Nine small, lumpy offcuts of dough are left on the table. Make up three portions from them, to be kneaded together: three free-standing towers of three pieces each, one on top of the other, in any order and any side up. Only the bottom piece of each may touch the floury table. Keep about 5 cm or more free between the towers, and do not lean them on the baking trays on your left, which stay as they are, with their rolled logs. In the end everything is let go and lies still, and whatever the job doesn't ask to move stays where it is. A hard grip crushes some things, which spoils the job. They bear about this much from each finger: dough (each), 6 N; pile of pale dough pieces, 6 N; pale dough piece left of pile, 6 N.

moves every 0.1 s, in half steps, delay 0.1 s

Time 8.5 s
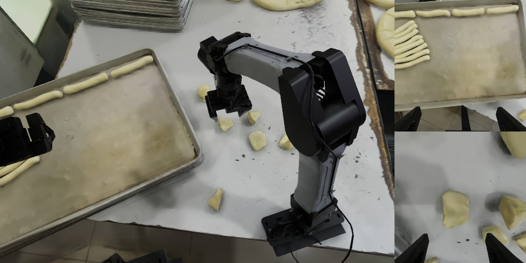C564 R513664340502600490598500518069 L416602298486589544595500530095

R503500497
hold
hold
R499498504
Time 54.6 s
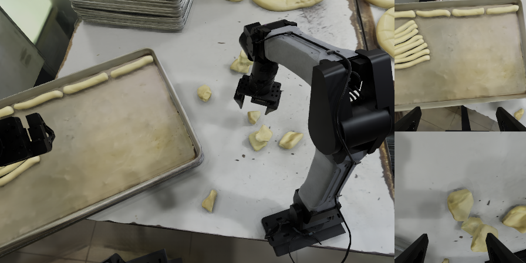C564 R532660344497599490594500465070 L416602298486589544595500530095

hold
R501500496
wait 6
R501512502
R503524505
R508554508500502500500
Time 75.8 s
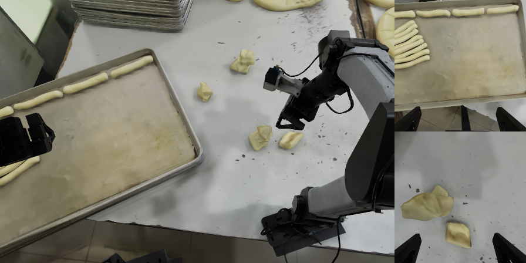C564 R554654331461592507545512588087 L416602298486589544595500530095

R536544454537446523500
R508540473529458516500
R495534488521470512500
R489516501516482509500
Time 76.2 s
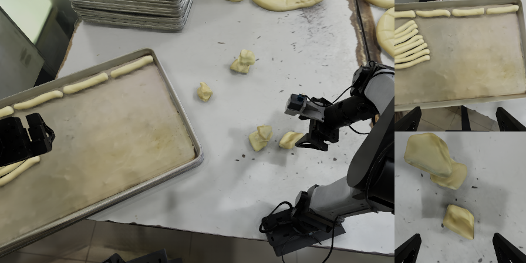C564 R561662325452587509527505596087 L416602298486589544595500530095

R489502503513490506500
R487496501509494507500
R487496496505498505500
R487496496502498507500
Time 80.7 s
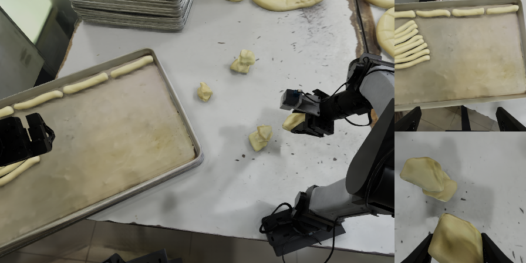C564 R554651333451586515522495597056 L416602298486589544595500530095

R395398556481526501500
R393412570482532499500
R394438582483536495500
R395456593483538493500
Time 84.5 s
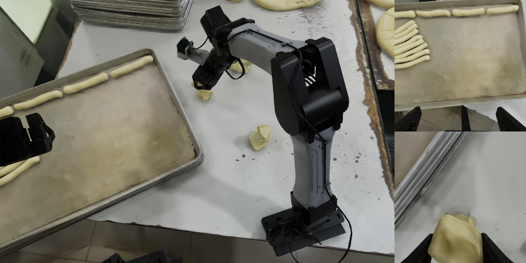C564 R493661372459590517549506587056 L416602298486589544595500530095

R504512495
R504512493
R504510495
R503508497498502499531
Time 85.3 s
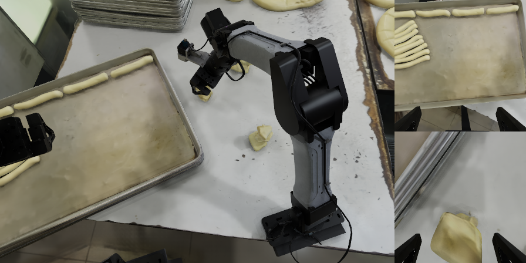C564 R494662371459590516549507587086 L416602298486589544595500530095

hold
R502480501
R501462502
R507426496
R512390493
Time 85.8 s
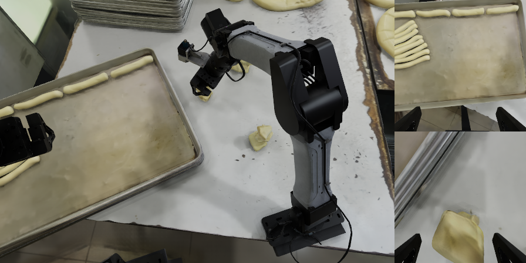C564 R494661371460590515549508587086 L416602298486589544595500530095

R516392488
R519398483
R515426483
R511450489
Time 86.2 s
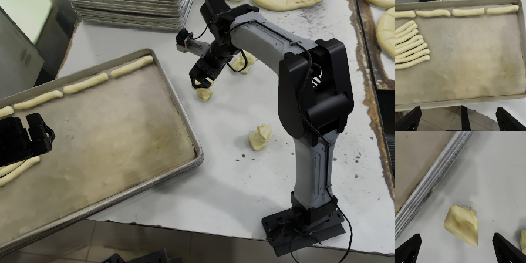C564 R495650369460590515549508587086 L416602298486589544595500530095

R507462496
R506464500
R505462504506500502500
R503464503506498502500
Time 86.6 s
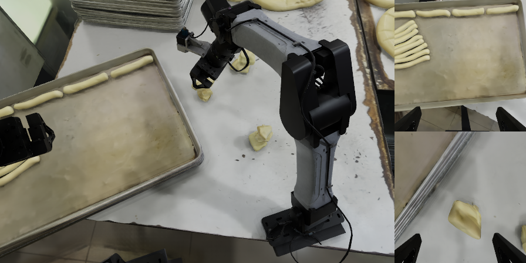C564 R495649368461591513549509587086 L416602298486589544595500530095

R503470505506500502500
R503484503
hold
R502506501
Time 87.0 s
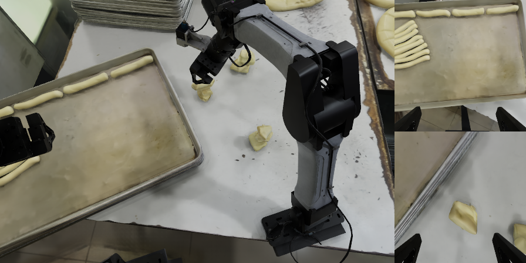C564 R495645369460590516549507587086 L416602298486589544595500530095

R500506500
R500506500
R500506500
R500506500
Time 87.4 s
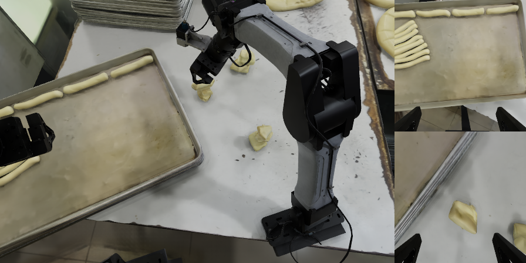C564 R495645369460590516549507587086 L416602298486589544595500530095

R500506500
R500506500
R500506500
R500504500
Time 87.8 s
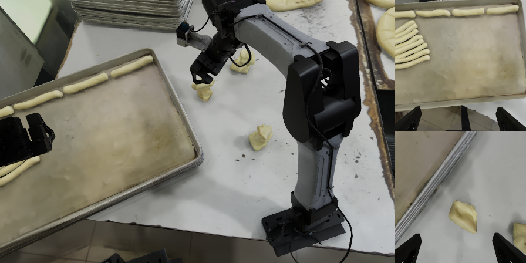C564 R496645369460590516549507587086 L416602298486589544595500530095

R500504500
R500504500
R500504500
R500504500
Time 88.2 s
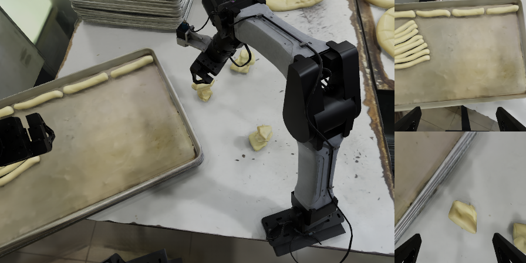C564 R496645369460590516549507587086 L416602298486589544595500530095

R500504500
R500504500
R500504500
R500504500
R500504500
R500504500
R500504500
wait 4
R500504500
done
